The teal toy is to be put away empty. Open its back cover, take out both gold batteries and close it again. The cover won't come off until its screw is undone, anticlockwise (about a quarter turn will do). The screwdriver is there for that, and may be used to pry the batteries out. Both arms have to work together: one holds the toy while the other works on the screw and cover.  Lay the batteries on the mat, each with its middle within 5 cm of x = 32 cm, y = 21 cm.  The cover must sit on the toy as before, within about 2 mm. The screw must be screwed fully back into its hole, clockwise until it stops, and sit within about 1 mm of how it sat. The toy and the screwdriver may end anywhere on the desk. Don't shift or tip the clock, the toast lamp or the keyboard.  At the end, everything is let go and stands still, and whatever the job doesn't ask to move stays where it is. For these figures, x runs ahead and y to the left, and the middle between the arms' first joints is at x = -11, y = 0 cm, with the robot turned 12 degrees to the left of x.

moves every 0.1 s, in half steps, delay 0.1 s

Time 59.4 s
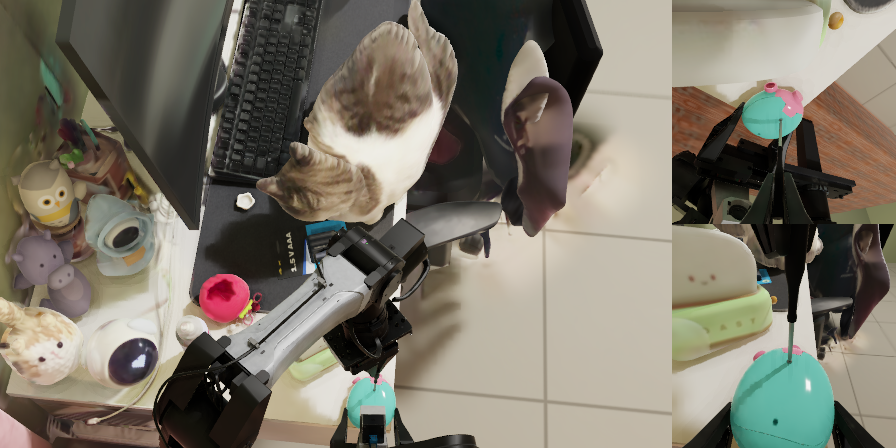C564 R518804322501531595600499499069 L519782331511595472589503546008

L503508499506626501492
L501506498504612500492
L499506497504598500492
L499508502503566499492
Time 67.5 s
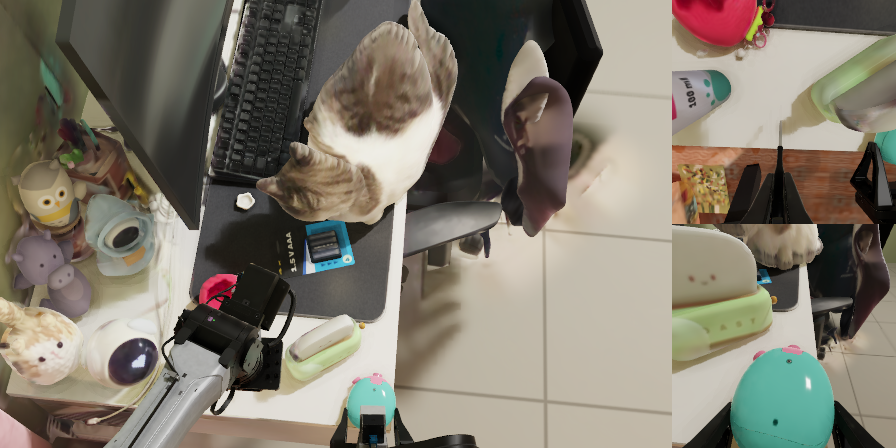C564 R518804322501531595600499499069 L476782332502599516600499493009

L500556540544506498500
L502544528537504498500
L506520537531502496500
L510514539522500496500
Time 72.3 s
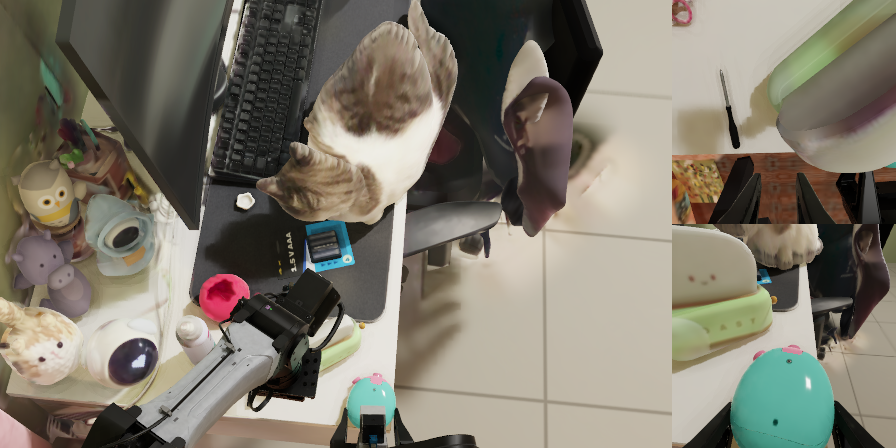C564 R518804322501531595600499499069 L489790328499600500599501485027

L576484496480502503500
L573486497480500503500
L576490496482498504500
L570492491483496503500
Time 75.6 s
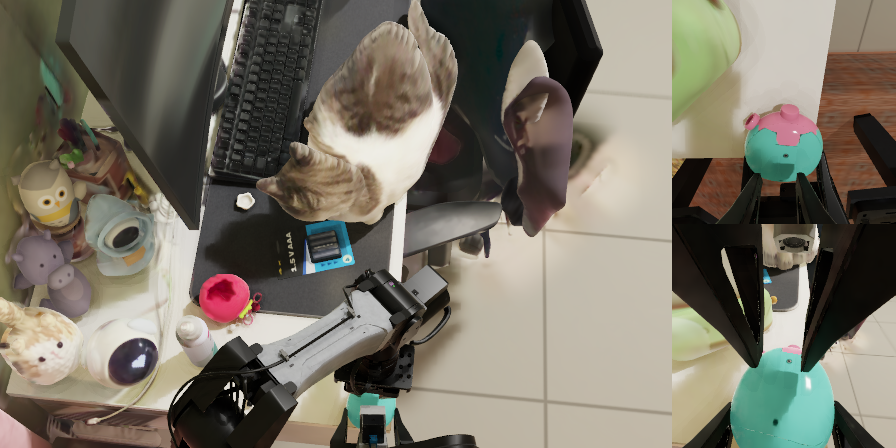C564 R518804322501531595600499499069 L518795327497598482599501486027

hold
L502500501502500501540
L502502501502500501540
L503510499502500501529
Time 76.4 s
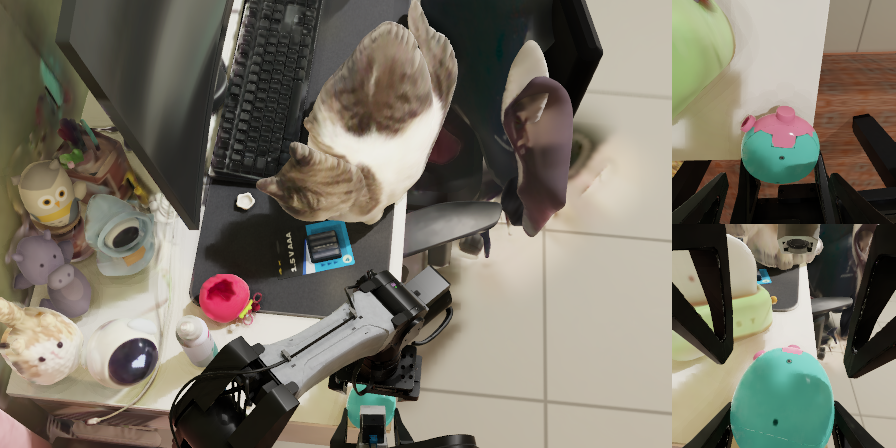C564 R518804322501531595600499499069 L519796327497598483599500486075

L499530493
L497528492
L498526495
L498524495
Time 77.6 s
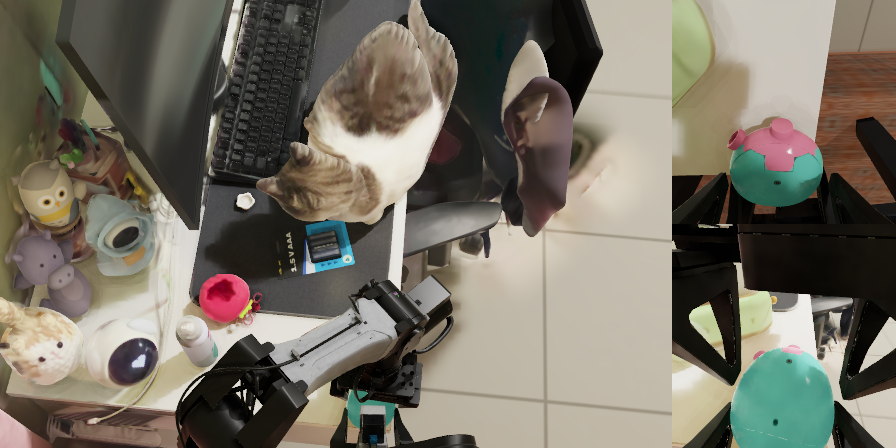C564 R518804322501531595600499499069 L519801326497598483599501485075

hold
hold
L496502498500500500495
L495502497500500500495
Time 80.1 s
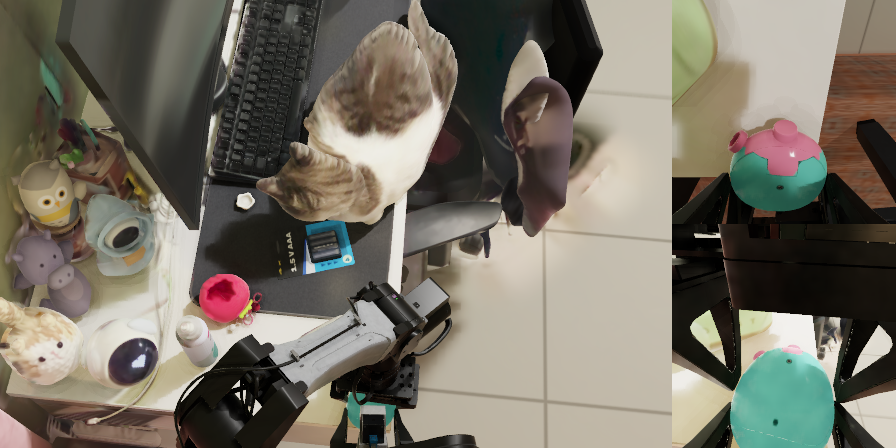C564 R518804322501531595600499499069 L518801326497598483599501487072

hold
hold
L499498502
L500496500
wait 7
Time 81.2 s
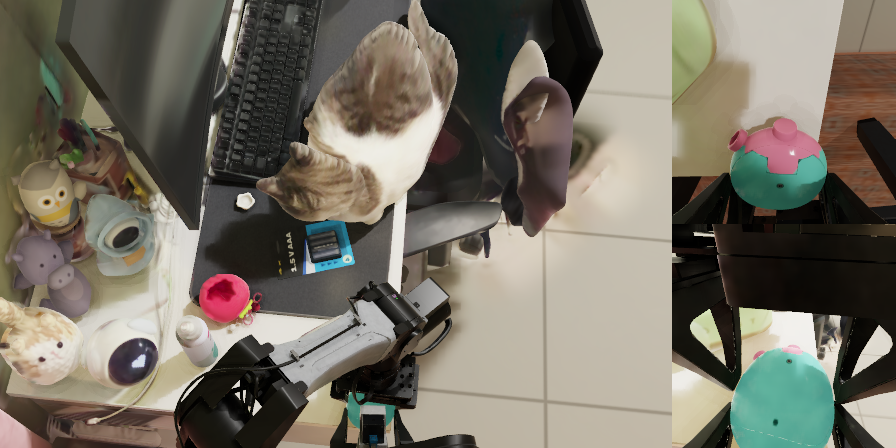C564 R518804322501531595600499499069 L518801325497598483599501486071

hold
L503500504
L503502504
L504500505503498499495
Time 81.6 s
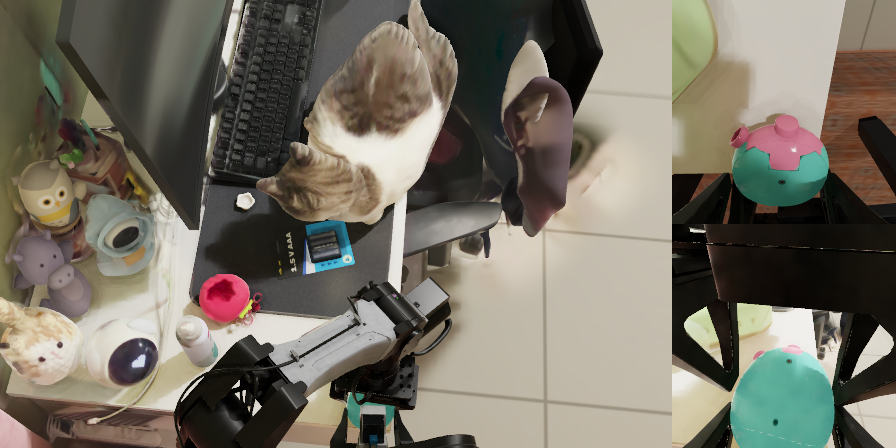C564 R518804322501531595600499499069 L518801325496598482599501485071

L504500506503498499495
L505500507503498499495
L504500506503498499495
L504500506503498499495
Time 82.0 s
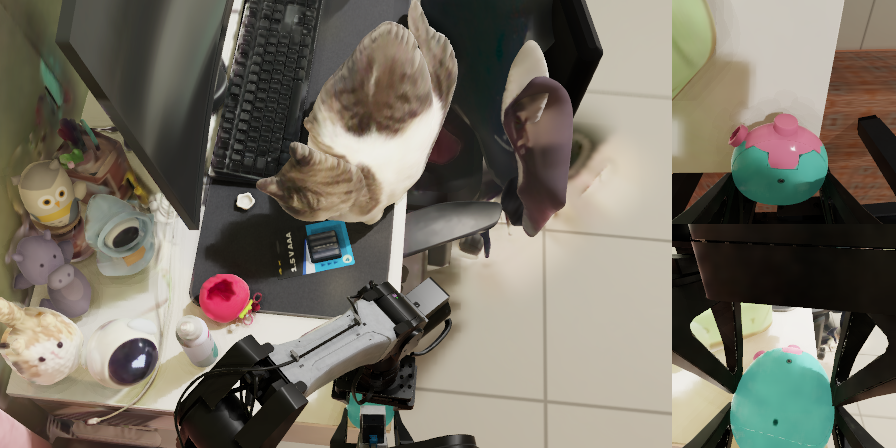C564 R518804322501531595600499499069 L518801325496598481599501485066

L504500506503498499495
L504500506503498499508
L504500506
L504500506
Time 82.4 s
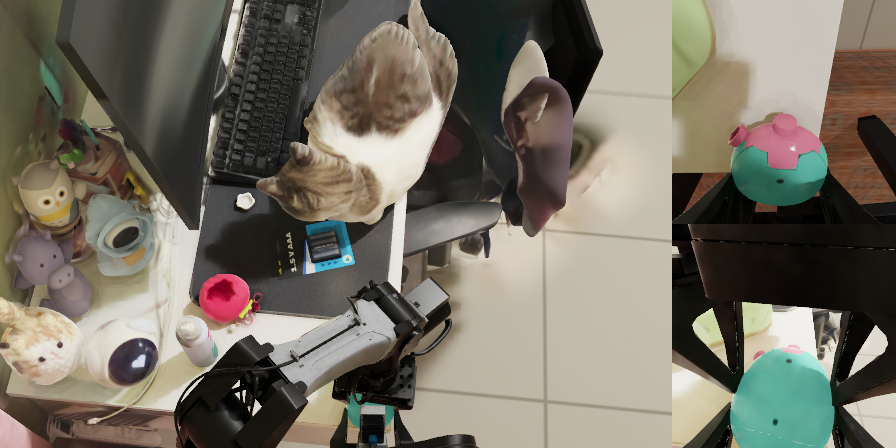C564 R518804322501531595600499500069 L518801325496598481599501485065

L504500506
L504500506
L504500505
L504500505
L504500505
L504500505
L504500505
L504500505
R500502500 L503498504
R500506500 L502498501
R500506500 L502496501
R500504500 L502492501
R500504500 L502490501
R500506500 L502488501
R500506500 L502488501
R500504500 L499490502
R500504500 L498492499501500498508
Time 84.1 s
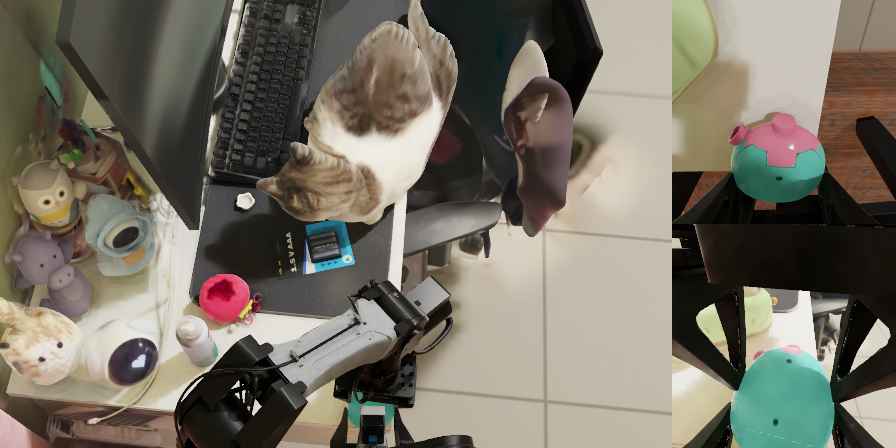C564 R518804323501530595600499500069 L519800326497598482599501486063

R498504499 L494498495
L493498492
L493498492500502500508
L492500494
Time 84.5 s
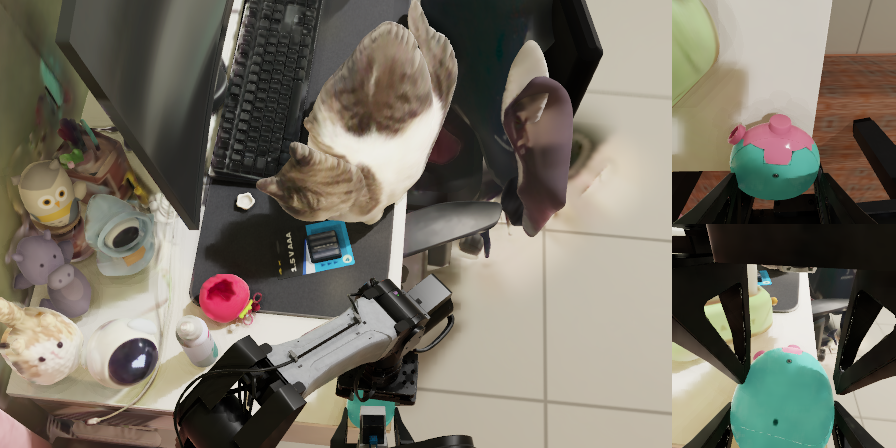C564 R518804323500530595600499500069 L519799326498599483599500487062

L492504494
L496506495499502502508
L497504496
hold
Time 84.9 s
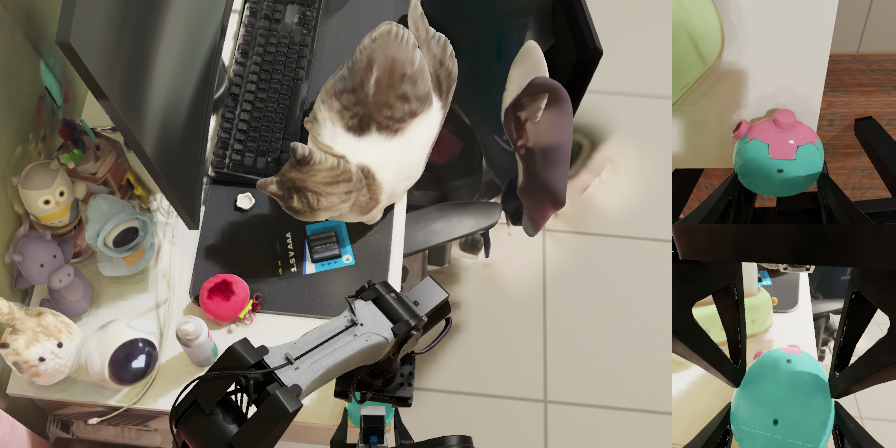C564 R518804323500530595600499500069 L518799325497599483599500487059

L500502500500502500508
hold
hold
L500500500499500502508
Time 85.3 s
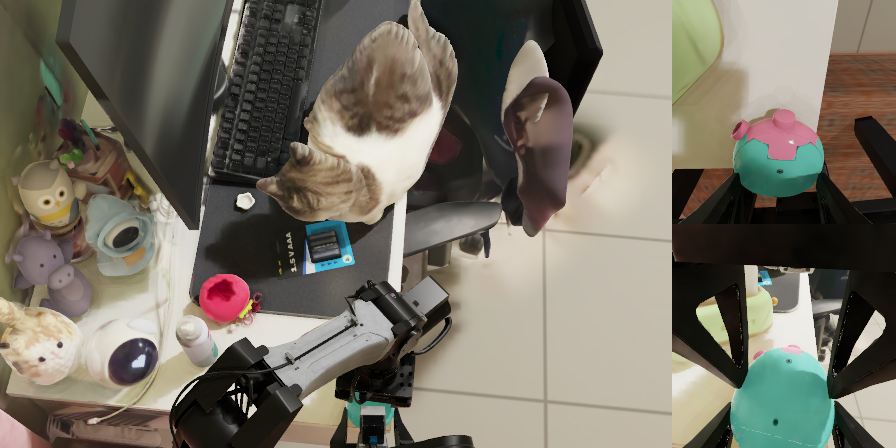C564 R518804323500530595600499500069 L518799325497599483599500486057

hold
hold
L500500500500500500508
hold
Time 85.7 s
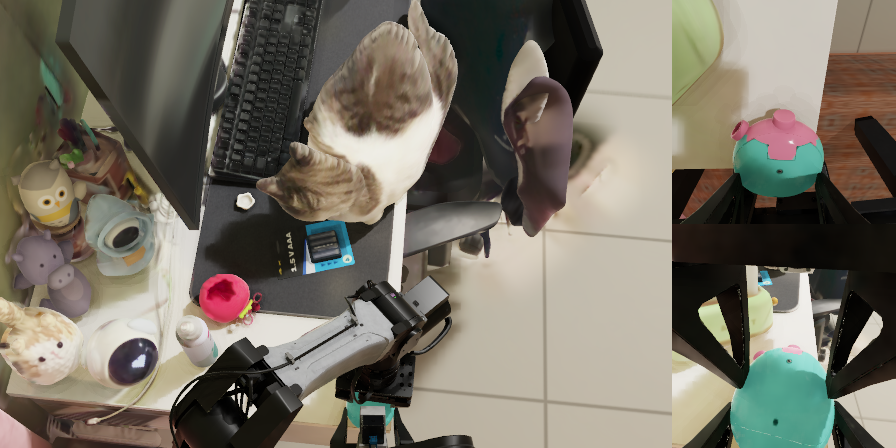C564 R518804323500530595600499500069 L518799325498599483599500486055

hold
L500500500498500499508
hold
hold
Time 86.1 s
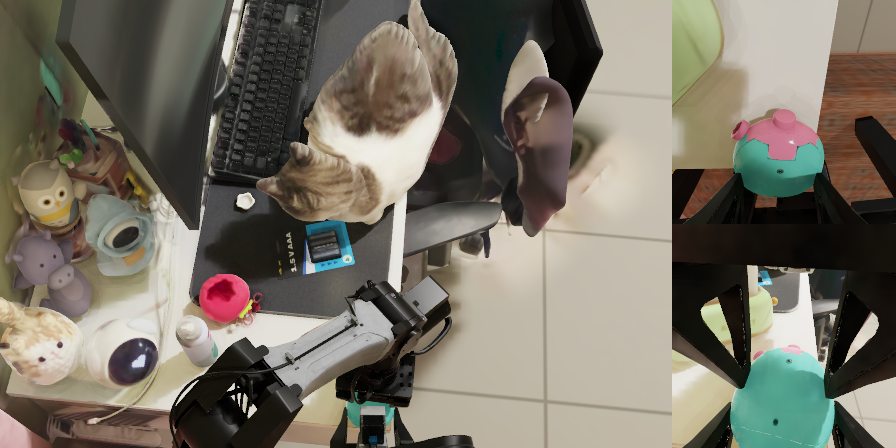C564 R518804323500530595600499500069 L518799325497599483599500486053

L500500500500500500508
L500500500498500495520
L500498500497500489520
L502502501497500489511
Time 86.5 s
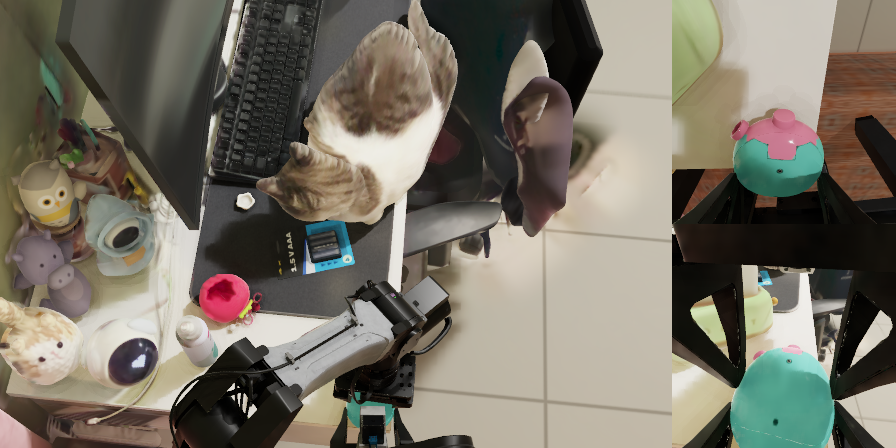C564 R518804323500530595600499500069 L518799325498598483599500486067

L503504504500500491500
L506504505502500496500
L504506505
L504506502
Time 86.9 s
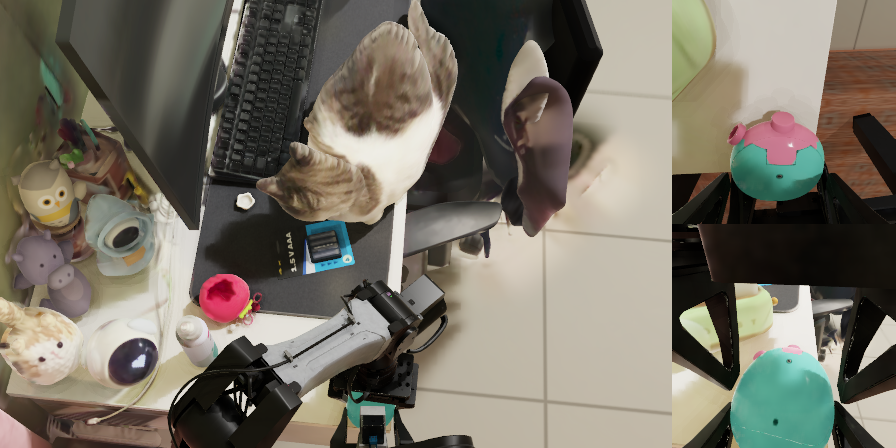C564 R518804323500530595600499500069 L518800325500598481599497485072

L503508504
L503508504
L501508503
L501508503
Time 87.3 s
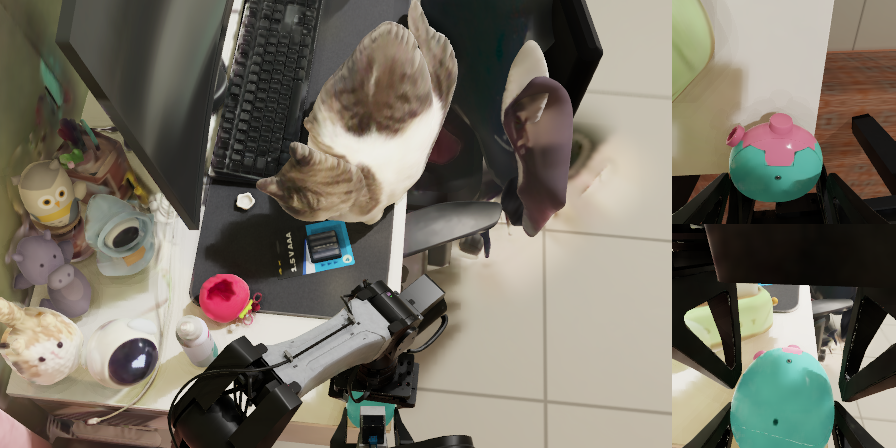C564 R518804323500530595600499500069 L519800325500598482599497485072

L501508503
L500508500
L500508500
L498508499
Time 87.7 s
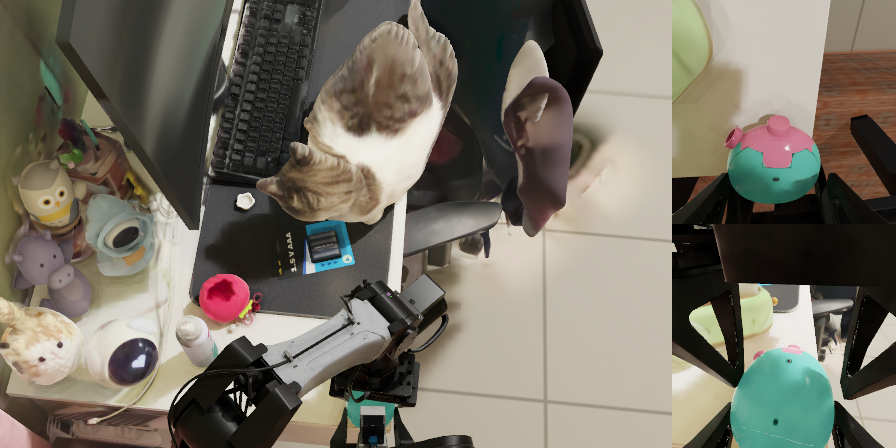C564 R518804323500530595600499500069 L519800326501598482599496485072

L498506499
L498504499
L498504499
L498504499
hold
L498504499
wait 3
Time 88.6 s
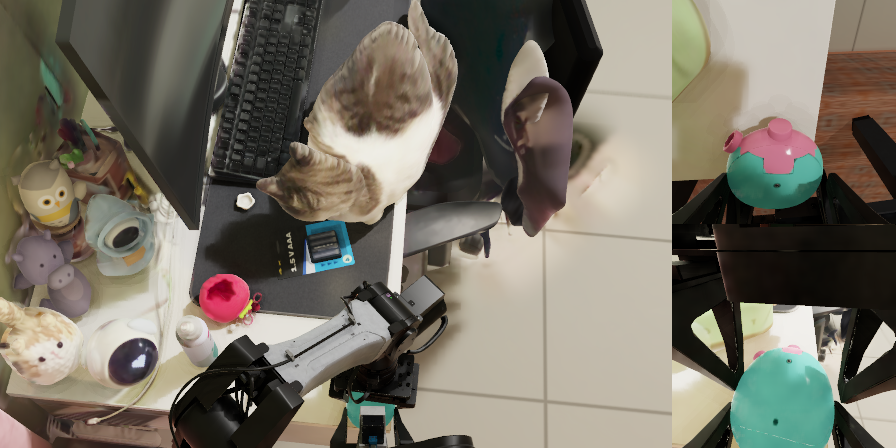C564 R518804323500530595600499500069 L519801326501598482599497485072

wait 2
L500496500503500504500
L499496502501500507500
L496496503501500507500
L498496504
L497494501
L497494501
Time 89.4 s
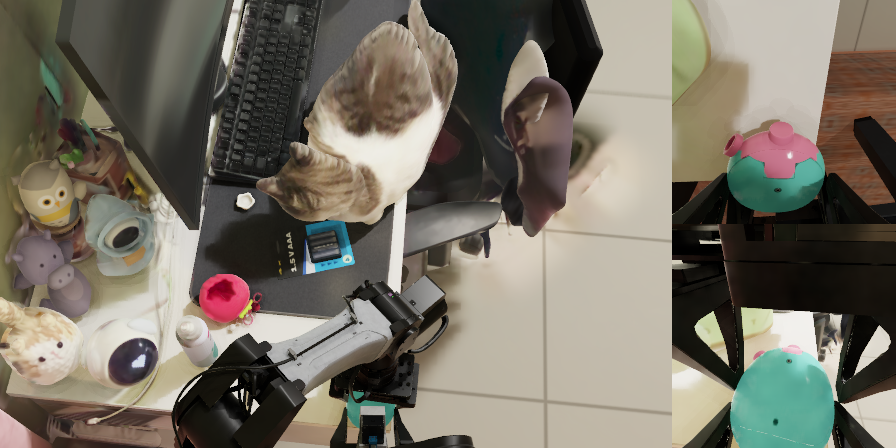C564 R518804323500530595600499500069 L519802326499598482599498485072

L497494501
L500494500
L502496501
hold
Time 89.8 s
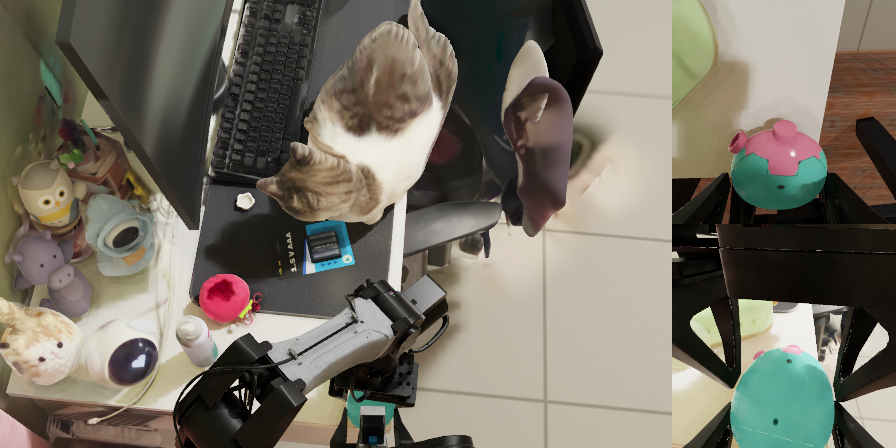C564 R518804323500530595600499500069 L518801326498598482599500486072

hold
hold
hold
L502500501501500498495
L502500501501500498495
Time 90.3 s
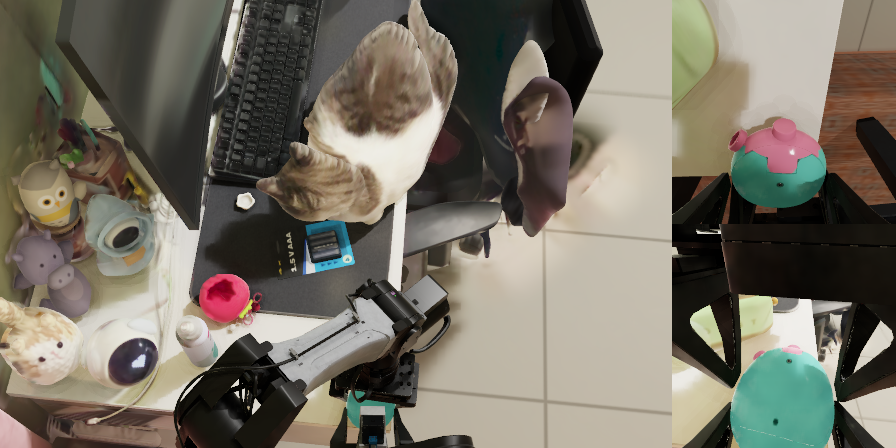C564 R518804323500530595600499500069 L518801326497598482599500486071

L502500501501500498493
L502500501501500498493
L502500501501500498493
L502500501501500498493
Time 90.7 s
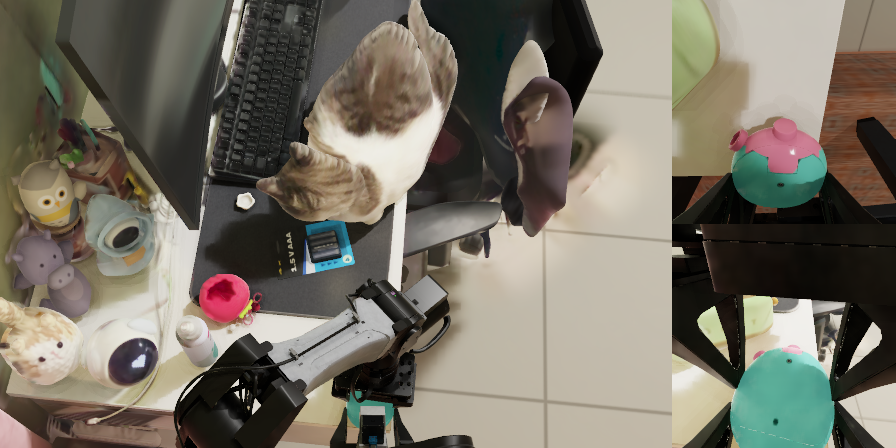C564 R518804323500530595600499500069 L518801326497598482599500486065

L502500501501500498495
L502500501501500498495
L502500501501500498506
hold
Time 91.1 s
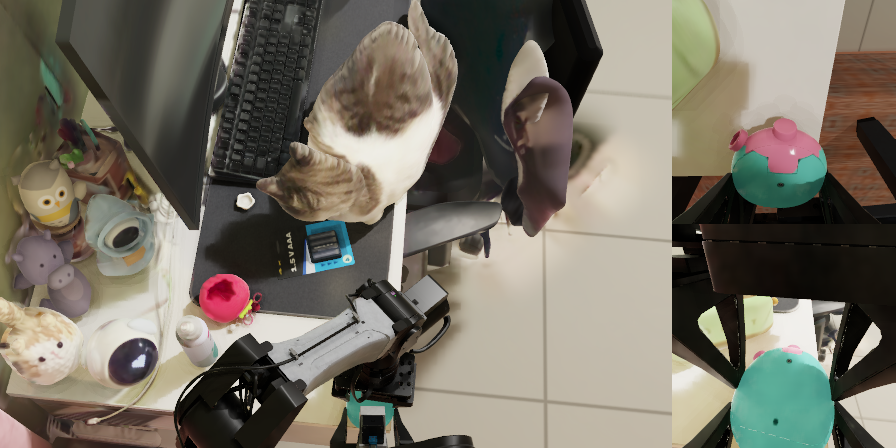C564 R518804323500530595600499500069 L518801326497598482599500486065

hold
L500500500
L500498500
hold
hold
L500496500
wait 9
L500496500
L500496500
L500494500
L500494500
L500494500
L500494500
L500494500
L500494500
L500494500
L500494500
L500494500
L500494500
L502494501
L502494501
L502494501
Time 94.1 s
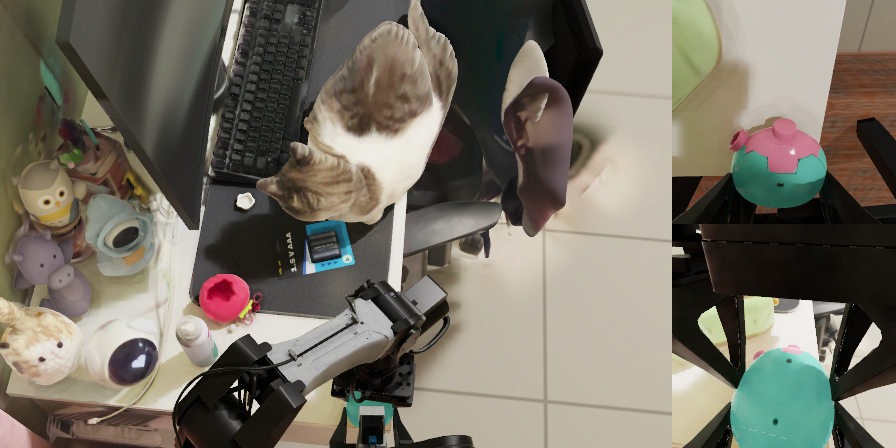C564 R517804323500530595600499500069 L518801326497598483599500486065

L502494501
L502494501
L502496501
L502496501
R504502500 L504496502
R504502500 L504496502
R504502500 L504496502501500498508
R504502500 L504496502
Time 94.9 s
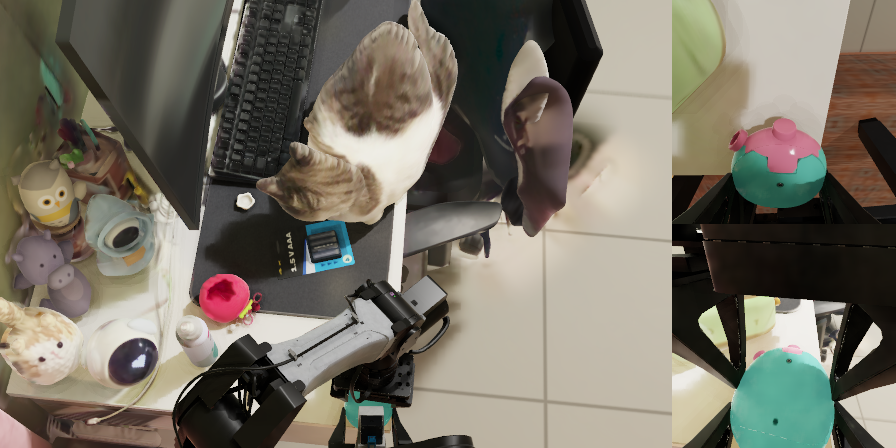C564 R517804323500530595600499500069 L518801326496598483599501486065

R504502500 L504496502
R504502500 L504496502
R504504497 L504498502
R504504497 L504498502
R505504498 L504498502
R504504500 L504498502
R504504500 L504498500
R504504500 L504498500
R505504498
R504502500 L498508499
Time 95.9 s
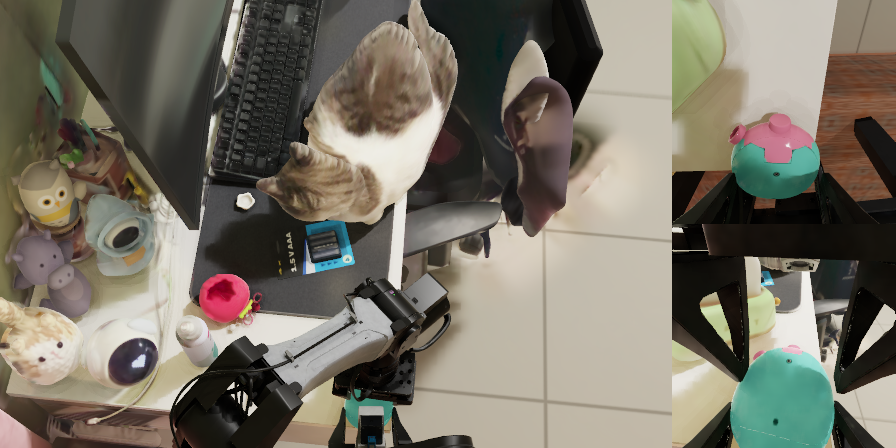C564 R517804323500530595600499500069 L519797327500599485599498486063

R504502500 L485534490493500510500
R504502500 L481542488491500513500
R504502500 L481540488492500512500
R504502500 L483534489493500510500
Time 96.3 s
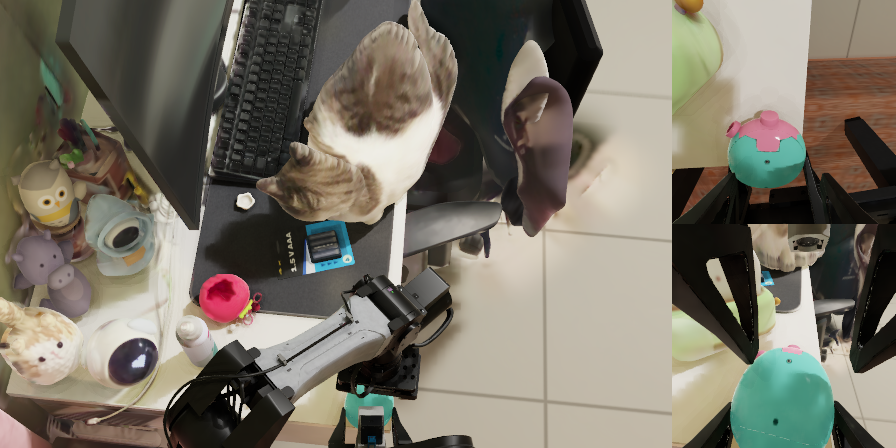C564 R517804323500530595600499500069 L520797327501599485599497486063

R504502500 L489518495497500505500
R503502499 L499506502
R503502499 L503500504
R504502500
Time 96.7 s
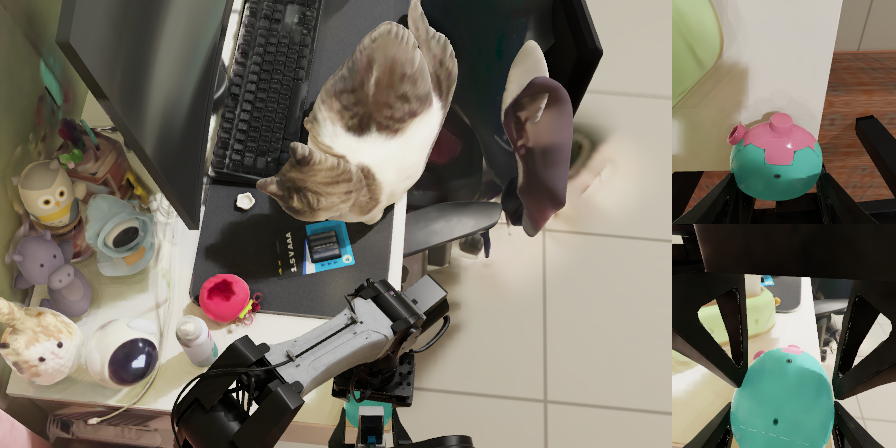C564 R517804323500530595600499500069 L518800325497598482599500486063

R504502500
R504502500
R504502500
R504502500
R504502500
R504502500
R503502499
L499500502500500500514
R504502500 L499500502500500500508
R504502500 L496502500
R504502500 L493502496
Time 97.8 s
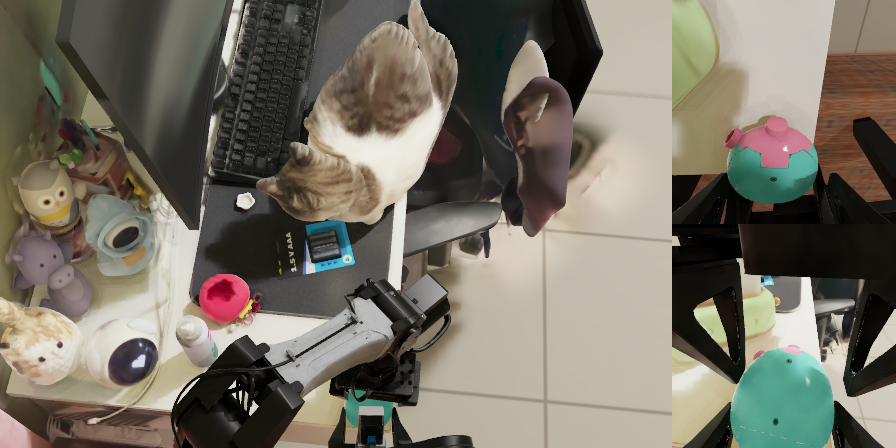C564 R517804323500530595600500500069 L519800326499599483599499486073

R504502500 L491504495
R504502500 L492504494495500504500
R504502500 L492504494495500504500
R503502499 L492504494495500504500
R504502500 L492504494495500504500
R504502500 L492504494495500504500
R504502500 L492504494
R503502499 L494502495
R504502500 L494500495
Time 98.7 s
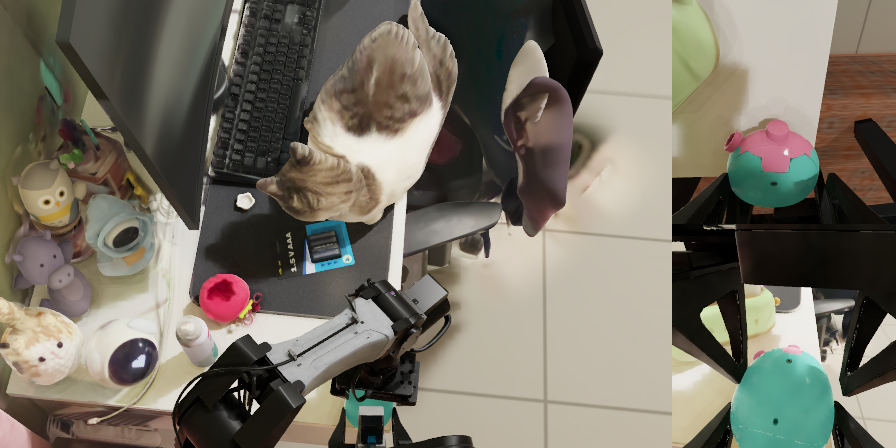C564 R517804323500530595600500500069 L519800326498599483599499486071

R504502500 L494500495
R504502500 L494500495
L494500495
L496500495
R503502499 L496500495
L496500495
R504502500 L496500495
R504502500 L496500495
